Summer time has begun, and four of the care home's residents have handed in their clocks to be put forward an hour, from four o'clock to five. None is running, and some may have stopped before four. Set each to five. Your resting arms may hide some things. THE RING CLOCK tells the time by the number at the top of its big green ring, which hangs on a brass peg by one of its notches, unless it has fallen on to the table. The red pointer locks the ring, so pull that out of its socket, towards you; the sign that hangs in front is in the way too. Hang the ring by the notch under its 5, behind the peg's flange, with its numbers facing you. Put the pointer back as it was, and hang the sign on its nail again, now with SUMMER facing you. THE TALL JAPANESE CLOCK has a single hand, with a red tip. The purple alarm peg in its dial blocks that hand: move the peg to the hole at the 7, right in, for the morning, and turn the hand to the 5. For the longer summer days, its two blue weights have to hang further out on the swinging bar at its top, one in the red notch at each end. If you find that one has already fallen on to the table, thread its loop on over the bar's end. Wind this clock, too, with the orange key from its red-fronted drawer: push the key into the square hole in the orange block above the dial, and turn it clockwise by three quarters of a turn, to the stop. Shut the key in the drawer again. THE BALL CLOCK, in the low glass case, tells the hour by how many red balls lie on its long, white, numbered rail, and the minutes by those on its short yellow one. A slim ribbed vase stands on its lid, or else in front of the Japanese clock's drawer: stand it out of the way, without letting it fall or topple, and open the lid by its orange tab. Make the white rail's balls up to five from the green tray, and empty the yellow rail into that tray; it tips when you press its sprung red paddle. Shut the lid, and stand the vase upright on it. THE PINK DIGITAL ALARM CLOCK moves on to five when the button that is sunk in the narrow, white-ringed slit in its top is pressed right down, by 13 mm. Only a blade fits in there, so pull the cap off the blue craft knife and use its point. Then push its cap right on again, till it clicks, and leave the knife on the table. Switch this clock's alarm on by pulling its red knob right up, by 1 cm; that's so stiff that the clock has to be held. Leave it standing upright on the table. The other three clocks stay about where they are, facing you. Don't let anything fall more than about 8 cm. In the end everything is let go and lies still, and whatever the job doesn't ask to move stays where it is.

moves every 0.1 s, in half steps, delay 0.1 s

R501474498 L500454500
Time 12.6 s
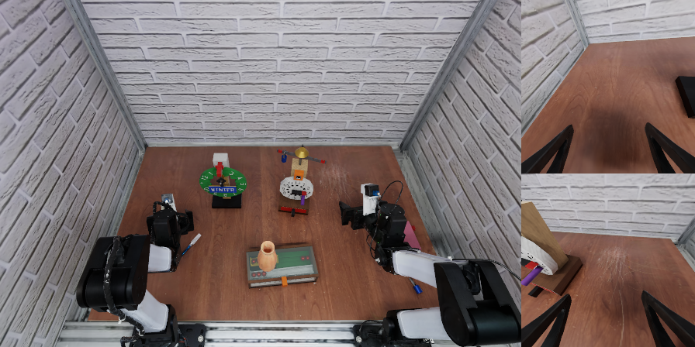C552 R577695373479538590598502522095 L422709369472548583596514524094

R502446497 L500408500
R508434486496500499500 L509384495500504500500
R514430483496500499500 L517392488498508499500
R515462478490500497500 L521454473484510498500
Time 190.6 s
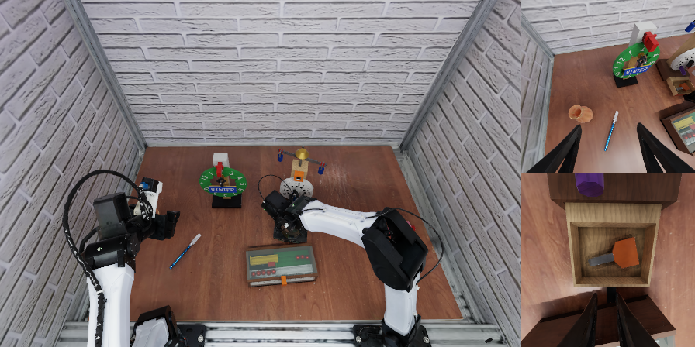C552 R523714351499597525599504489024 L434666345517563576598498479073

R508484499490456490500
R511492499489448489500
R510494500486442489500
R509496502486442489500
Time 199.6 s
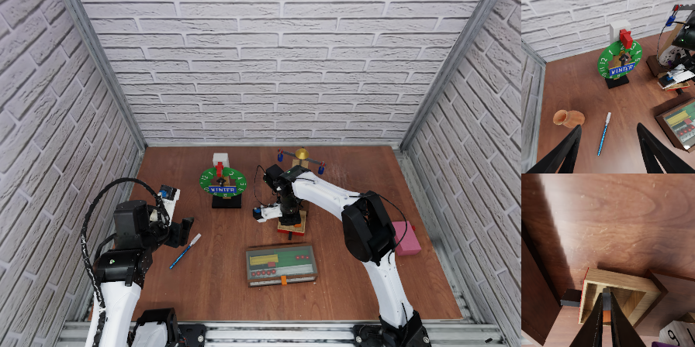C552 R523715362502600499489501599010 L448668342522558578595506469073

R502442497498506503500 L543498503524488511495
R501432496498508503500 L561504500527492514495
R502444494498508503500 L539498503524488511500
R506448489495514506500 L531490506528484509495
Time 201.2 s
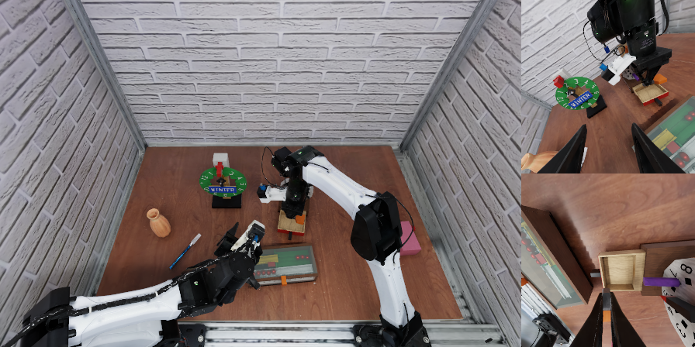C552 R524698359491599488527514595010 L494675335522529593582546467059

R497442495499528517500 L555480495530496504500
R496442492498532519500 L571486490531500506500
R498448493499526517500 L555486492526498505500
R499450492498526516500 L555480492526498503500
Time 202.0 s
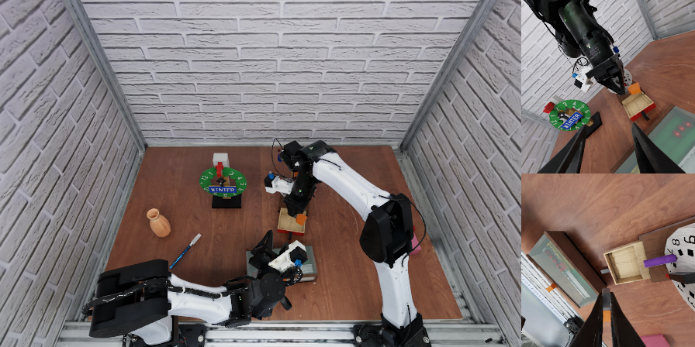C552 R525691358480597485550523584010 L516679332525510596572564474059

R495456493495538522500 L538464504518498494500
R495454493496546525500 L533472523514498496500
R495452496495550526500 L529482541510498497500
R492452497495552526500 L517486534506498499500
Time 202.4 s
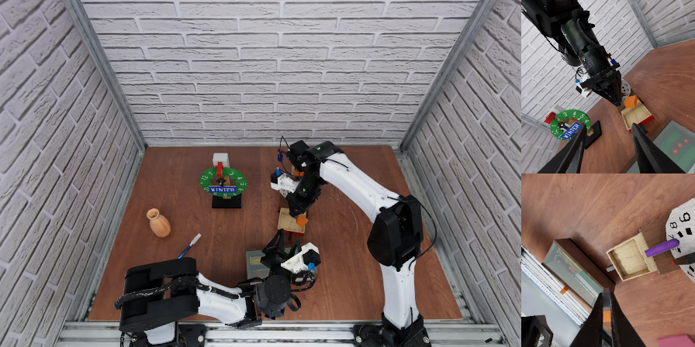C552 R526689355473595485564530571010 L522675334525503597573565479059

R488452499495554529500 L510490523
R488454499495554529500 L509494505
R490454500495554529500 L510498500
R489452504496554528500 L507498501
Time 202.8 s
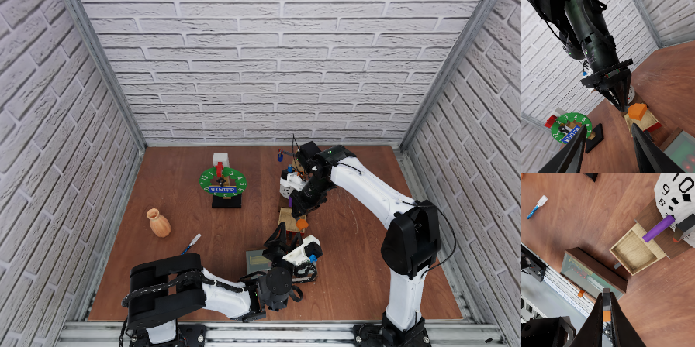C552 R526686353462592487578539550010 L522674337524502597573565481059

R489452504496554528500 L507498501
R489452504496554528500 L506500499
R489454504496554528500 L504500501
R491452505496554528500
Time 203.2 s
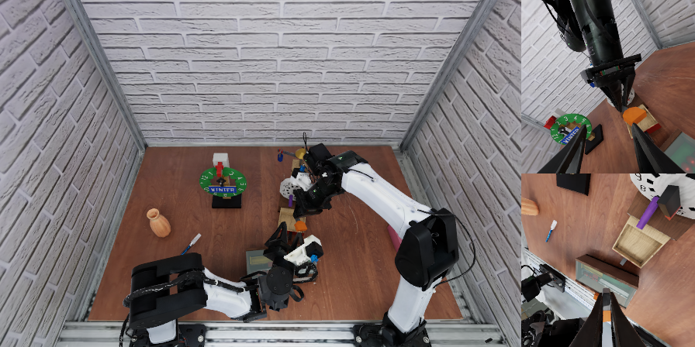C552 R527684351454588493585547525010 L522674337524502597573565481059

R491452508498552529500
R493452509498552529500
R493452509498552529500
R490458513501538524500
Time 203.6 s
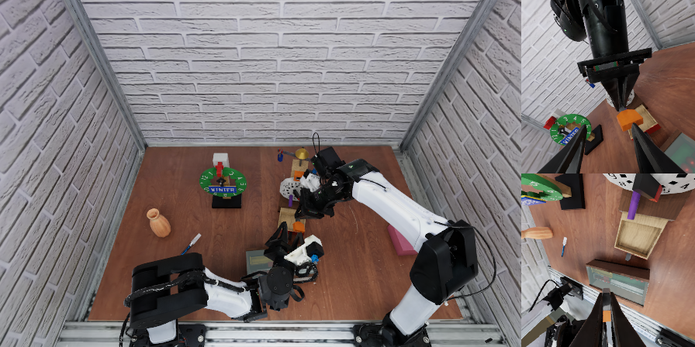C552 R527681350447585501585553499010 L523674337524502597574565480059

R490456513503538522500
R490458513501540524500
R493462509504532521500
R491462511508522516500
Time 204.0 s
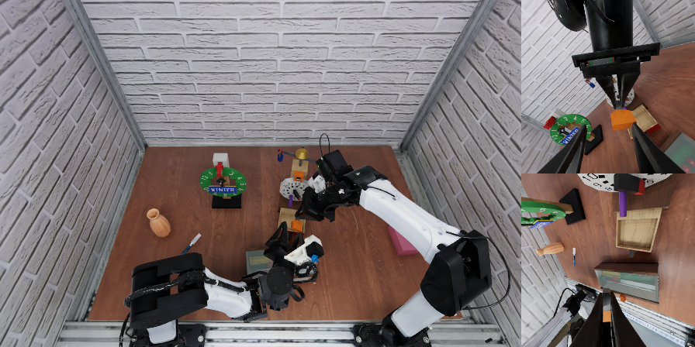C552 R527679349443582508579557480010 L523674337524502597574565480059

R490464515512512514500
R490472515513506510500
R493474512514502508500
R494474511514500508500
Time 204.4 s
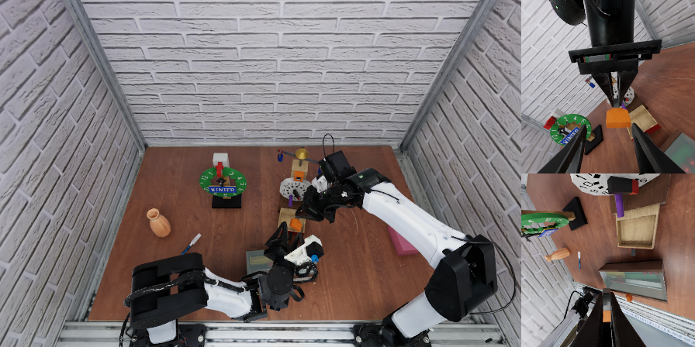C552 R527678350441580510577559476010 L523674337524502597574565480059

R495476509512500507500
R497484508509500505500
R496492505
hold
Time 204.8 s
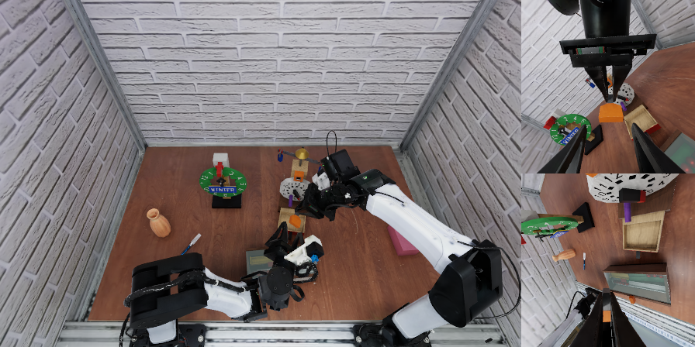C552 R526674351439578515575563479010 L523674337524502597574565480059

hold
hold
R501504498
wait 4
L504500511500504497500
L510500520498506496500
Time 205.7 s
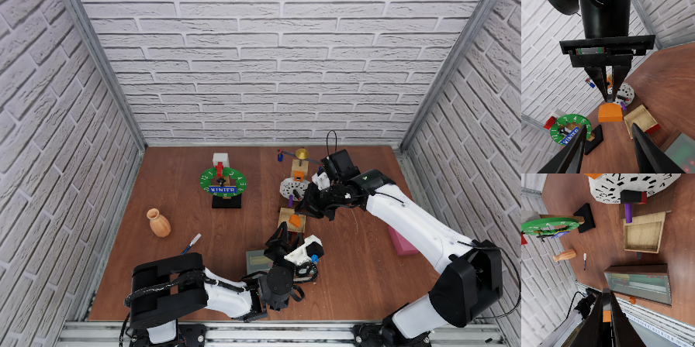C552 R526675351439578515575563479010 L523674337525502597573565480059

L513500523498506496500
L510500523498504496500
L511502519
L509504515
